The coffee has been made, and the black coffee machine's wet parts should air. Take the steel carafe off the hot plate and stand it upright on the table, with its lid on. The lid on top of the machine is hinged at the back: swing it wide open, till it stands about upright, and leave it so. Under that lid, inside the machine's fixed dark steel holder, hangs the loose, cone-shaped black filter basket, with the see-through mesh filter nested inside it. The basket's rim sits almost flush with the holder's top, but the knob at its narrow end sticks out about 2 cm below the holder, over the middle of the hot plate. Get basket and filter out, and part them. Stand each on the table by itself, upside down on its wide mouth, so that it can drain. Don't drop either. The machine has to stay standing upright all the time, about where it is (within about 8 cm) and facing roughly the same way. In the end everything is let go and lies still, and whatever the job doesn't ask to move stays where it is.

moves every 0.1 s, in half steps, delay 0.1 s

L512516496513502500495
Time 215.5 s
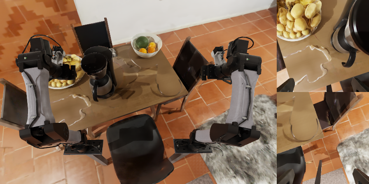C558 R591645370498587549600501502092 L413647367498588547600500505092

L524534492526504499495
L539544481535506498491
L550542474543508495493
L554546476543508493490
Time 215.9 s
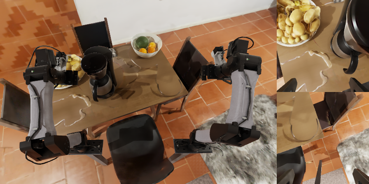C558 R591645370498587549600501502092 L416654366497578563600502502082

L554552476540508491493
L553556477538508491491
L550556480540506491494
L546556481540504491491
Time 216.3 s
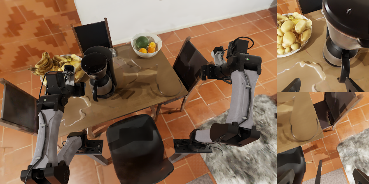C558 R591645370498587549600501502092 L426663363505558581600500494070

L539556481539502493493
L532552482536498494491
L523548485530496494494
L513536488526494495500
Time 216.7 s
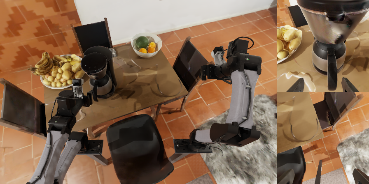C558 R591645370498587549600501502092 L434672360512538592599500488059

L500518494517492496500
L501512496516492497493
L503510497516494497493
L504514495516496497500
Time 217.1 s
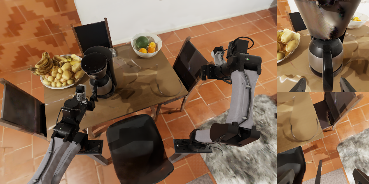C558 R591645370498587549600501502092 L437676359512529595599500487053

L501512496514494497500
L503508497512496496500
L503508497511496498500
L501508496512496496500
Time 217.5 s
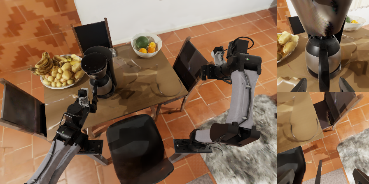C558 R591645369498587549600501502092 L438678359512523597599501487053

L501506498511496498500
L498500499507496498500
L496496500505496498500
L496494500
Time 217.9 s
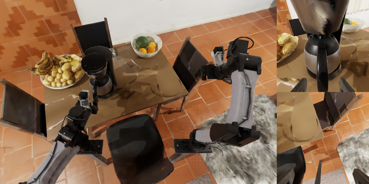C558 R591645369498587549600501502092 L439680358512520597599501488053

L498494499
L498494499
L498496499
hold
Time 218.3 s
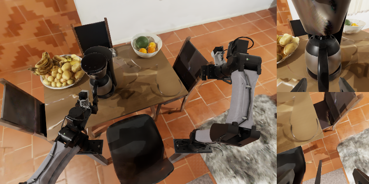C558 R591645369498587549600501502092 L438679358511518598599501489053

hold
hold
hold
L504504529503498499500
L509506550504496500500
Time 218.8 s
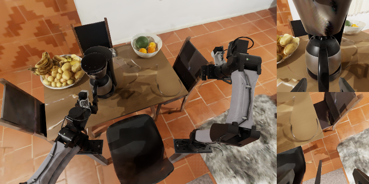C558 R591645369498587549600501502092 L439677360511513599599499489053

L508528552496496505500
L505542544489498507489
L503528537492500505489
L504522534494502504495
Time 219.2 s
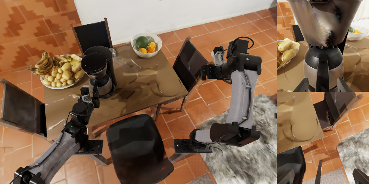C558 R591645369498587549600501502092 L439679368507512599600499493042

L507516526494506504500
L507516522494506504500
L507510520497506503500
L509504521497506503500
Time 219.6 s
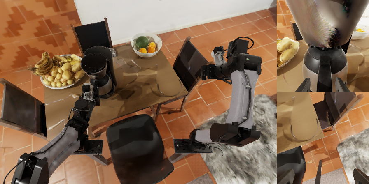C558 R591645369498587549600501502092 L439681372507513599600499493042

L507504520497506503500
L509498521
L508490518
L508490514
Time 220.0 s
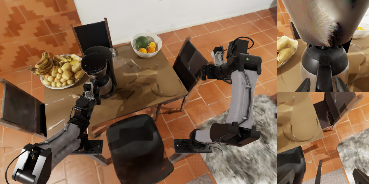C558 R591645369498587549600501502092 L439684374507516598600499493042

L507484511
L507480509
L505480508
L505480508
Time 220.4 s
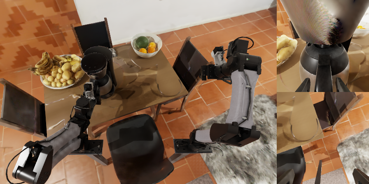C558 R591645369498587549600501502092 L440684374508516598600499492042

L505484508
L504490506
L503496503
hold
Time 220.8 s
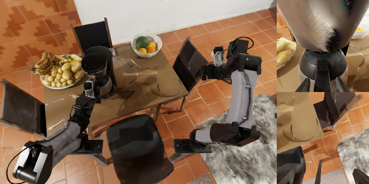C558 R591645369498587549600501502092 L440682375509515598600500491042

hold
L500502500500498500460
L500502500500498500460
L500502500500498500478
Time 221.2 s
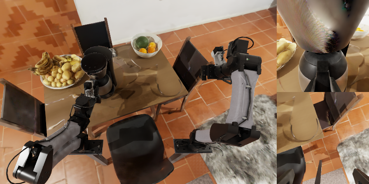C558 R591645369498587549600501502092 L440681376509514599600500491024

L498502499500498500477
L498502499500498500476
hold
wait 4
L494498483
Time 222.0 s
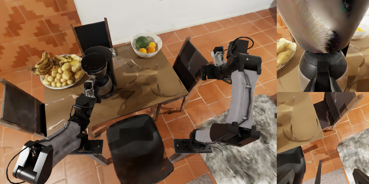C558 R591645369498587549600501502092 L440681376509514599600500491024

L490494469
L494494442499502502490
L499492425502504501490
L500490442504504500490
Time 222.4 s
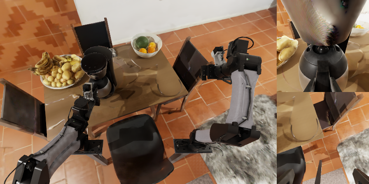C558 R591645369498587549600501502092 L439681367509518598600501491024

L524488453508508497490
L547484456508512497490
L549480454508512497490
L553480467507508494490
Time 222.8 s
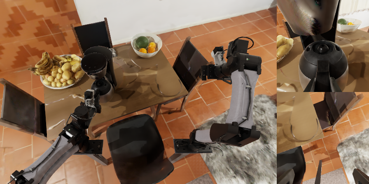C558 R591645369498587549600501502092 L448682358520518596598504479024

L555478478505504491490
L563476485506502489490
L563474496504500489490
L562472504504500489490
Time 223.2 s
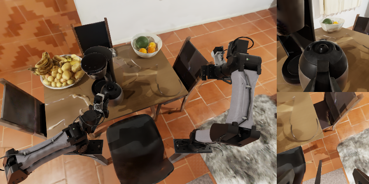C558 R591645369498587549600501502092 L461682355529518594595505470024

L567470508504500489490
L551466506505502487490
L552464522503502486490
L554464539503502486490
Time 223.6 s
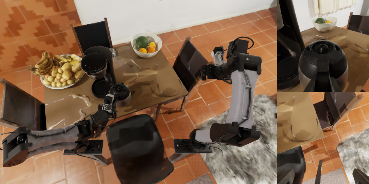C558 R591645369498587549600501502092 L471684355531519593594506467024

L571460550504508484490
L554470538502508490490
L546470547504510491490
L542466563504508489490
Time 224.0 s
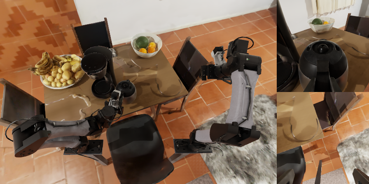C558 R591645369498587549600501502092 L479684362533520592594505466024

L547466580506508489490
L540468558505510491490
L538470559505512491490
L534468568507510492490
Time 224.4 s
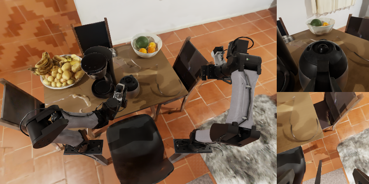C558 R591645369498587549600501502092 L483685373533520592594504465024

L537466584508508490490
L532464563507510492490
L532462563507510492490
L534460573508510490490
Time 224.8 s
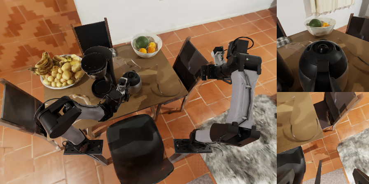C558 R591645369498587549600501502092 L486686384534521592594503465024

L535462588510508491490
L528462566510508491490
L528462566510510491490
L532460574510510491490
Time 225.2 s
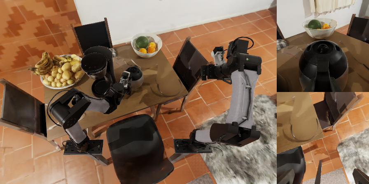C558 R591645369498587549600501502092 L490687395535522591593503464024

L534458590510508491490
L526458567509508493490
L527460566509508493490
L528462573509508493490
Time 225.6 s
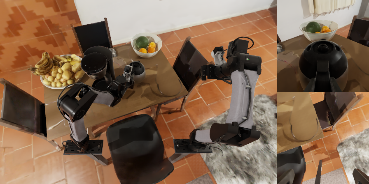C558 R591645369498587549600501502092 L493687407536521591593502463024

L531464589509508493490
L521462568508508495490
L519464563508506495490
L520464561511508493490
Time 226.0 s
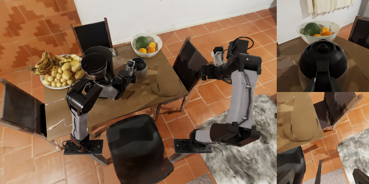C558 R591645369498587549600501502092 L496689418536522591593502462024

L523466564511508493490
L514468552509506493490
L511472534508506495490
L509476522509506493490
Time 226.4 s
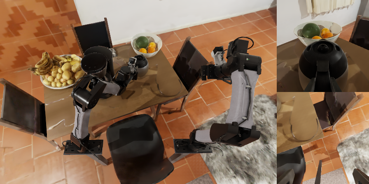C558 R591645369498587549600501502092 L499691425537521590592501462024

L507482515508506495490
L505486515508504495490
L504488512506504496490
L502492511506504496490
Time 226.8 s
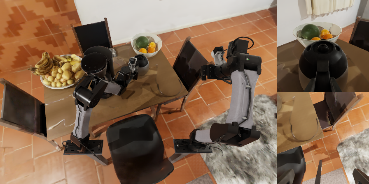C558 R591645369498587549600501502092 L499691426538519591592501461024

L500498511505504498490
L501504509
L499504508
L499504508
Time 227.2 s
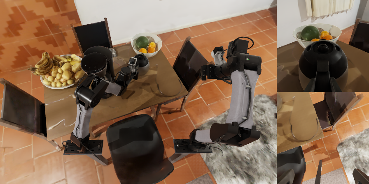C558 R591645369498587549600501502092 L500691426538516591592501461024

L500504506
L500504506
L500504506
L498504506
L498504506
L499504504
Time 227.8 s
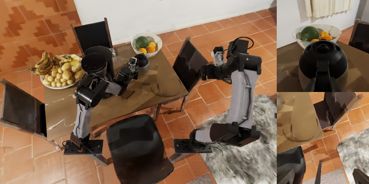C558 R591645369498587549600501502092 L500691427539516591592500460024

L499504504
hold
hold
hold
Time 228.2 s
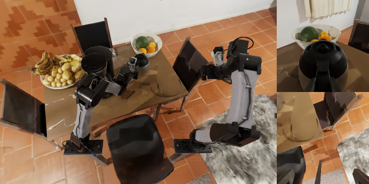C558 R591645369498587549600501502092 L500691427540515590591500459024

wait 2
L498502499498500499520
L498502499498500499520
L498502499498500499517
hold
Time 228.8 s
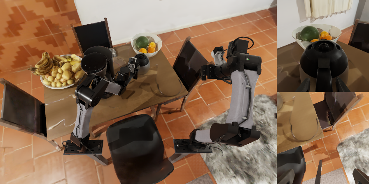C558 R591645369498587549600501502092 L499692427540516590592500460043

L503498497
L503498497
L493474474
L482452451
L471436429504500506500
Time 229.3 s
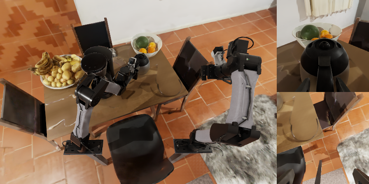C558 R591645369498587549600501502092 L497694425539520590592501460043

L467414423512500507500
L470420427515500510500
L470446420516500521500
L463464418515498529500
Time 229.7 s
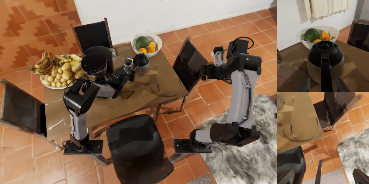C558 R591645369498587549600501502092 L493683414540517590591506458043

L463472422516498532500
L461466423518498532500
L457466422520496533500
L458468424520496533500
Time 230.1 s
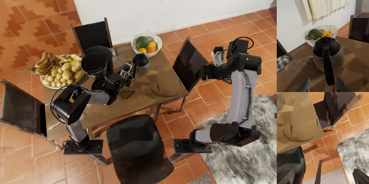C558 R591645369498587549600501502092 L487680402539517591588523458043

L456470424520496533494
L455474421519496535494
L456476424517496534500
L456474424519496535500
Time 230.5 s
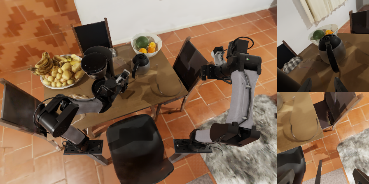C558 R591645369498587549600501502092 L482676390537516592582540460038

L452476422519496535500
L454480429518496532500
L451478432519496535492
L444480432519494539492
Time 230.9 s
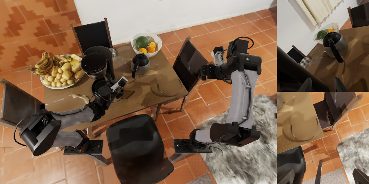C558 R591645369498587549600501502092 L476672379535514592574556463034

L452484446518494532500
L447480454521496534495
L440486456519496541495
L428486460521496546492
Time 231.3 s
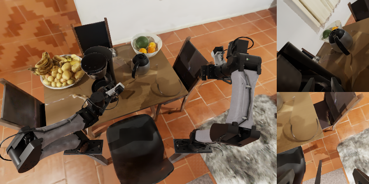C558 R591645369498587549600501502092 L468668370533513593562572468026

L423476471525496548494
L423482484524498550492
L428488486523502552495
L437486485523506552492
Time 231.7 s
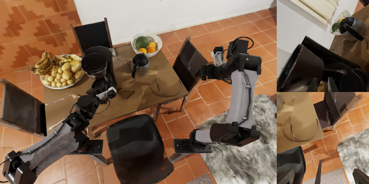C558 R591645369498587549600501502092 L453661367525507597546587482016

L444492485520510555494
L454492485519512552494
L465490485517516545500
L480488484516518538500
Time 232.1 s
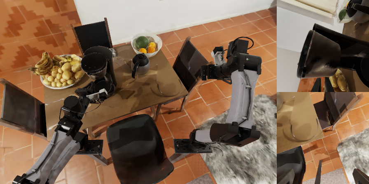C558 R591645369498587549600501502092 L440659366521504598524597490006

L499492487512518526500
L505490487509516521494
L499488487510512519494
L490484488511508517500
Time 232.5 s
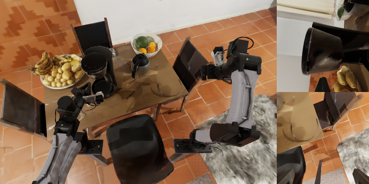C558 R591645369498587549600501502092 L437659366525505597511599492000

L492482488511508515500
L495482490510508512500
L497480490510508512500
L495480490510508512500
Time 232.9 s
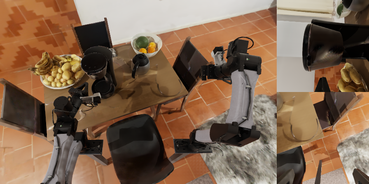C558 R591645369498587549600501502092 L434659365525504597505600495000

L497478492511506511500
L503478493510506508500
L507480494509506505500
L504480495507504503500
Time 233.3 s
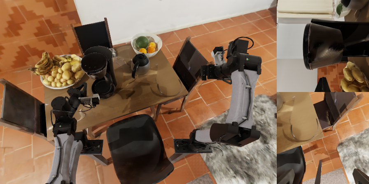C558 R591645369498587549600501502092 L434659365527504596501600496000

L504480495508502501500
L504480495506502500500
L501482496506500500500
L501484496
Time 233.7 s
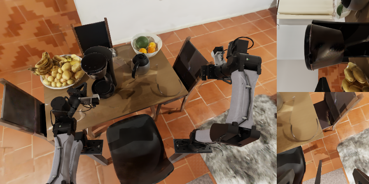C558 R591645369498587549600501502092 L434658365528503596500600497000

L501490496
L501492496
L501494498
hold
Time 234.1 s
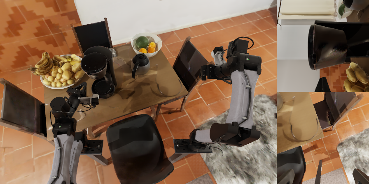C558 R591645369498587549600501502092 L434656364528501596500600499000

hold
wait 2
R470506499508490495494 L512502526
R441512499519482490494 L521504553
R443510493519482490500 L514516554494498500500
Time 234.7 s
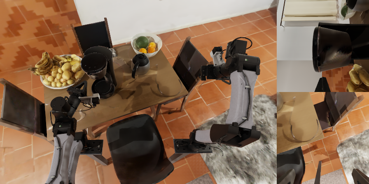C558 R587647371497585552600499508087 L437653367531497595499600504000

R443506487521484491494 L502520550490492498500
R439508492524484488494 L503500544496492499500
R447512493517488489500 L504494534498494499500
R448514491518488487493 L498488523496494499500
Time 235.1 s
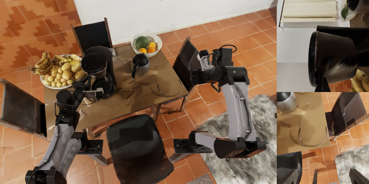C558 R575649370493578562597492522081 L439654374530500595499600501000

R442514495524488488493 L494476511496494499500
R452512492519490490500 L495476507
R454512491519490488494 L496464509
R446510497525488486494 L500452513
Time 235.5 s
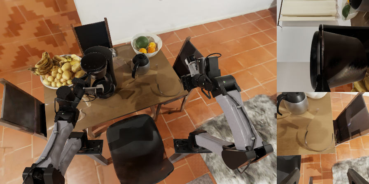C558 R564651369490571570593483531072 L439651375529502596499600498000

R455512496519490488500 L500448513
R456512496520490486493 L503436516
R447510499526488486493 L503440520
R456510496521490489500 L501456520
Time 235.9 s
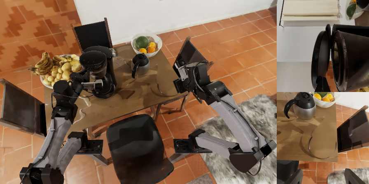C558 R552653369484562576588473540063 L440641377529500596499600500000

R461512496520490486494 L505450527
R456508498525488486494 L506446536
R452508497523486485500 L508444541
R456510496521488484493 L508446546496498500500
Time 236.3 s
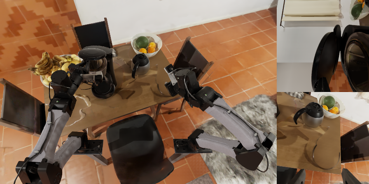C558 R542656368479555581582464545058 L441630383529500596499600500000

R456510498523488485494 L510452553491498501500
R449516498522486482500 L511442556493498502500
R449522498520484480494 L513446561490498503500
R449520500520484480494 L514452565486498503500
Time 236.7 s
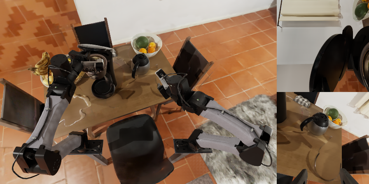C558 R532656368473545585575455548049 L443621392529505596499600495000

R448520497522484481500 L516456570483498504500
R446520497522482481493 L517464575483498506500
R444524496521482478493 L520470578485498507500
R446524497521482478500 L519476580485498507500
